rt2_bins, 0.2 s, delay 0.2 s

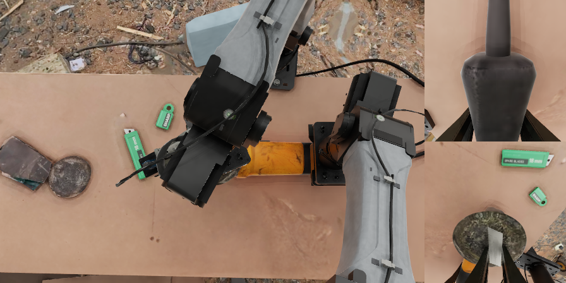R 110 -47 116, 5 2 -100, 48 -87 0, 20. L -87 -57 34, 1 0 -100, -11 99 0, 58. Camera 104 43 753, 1 -15 -99, -99 -10 0

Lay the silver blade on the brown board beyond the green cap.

0 128 128 128 128 128 128 224 128 128 128 128 128 128 107
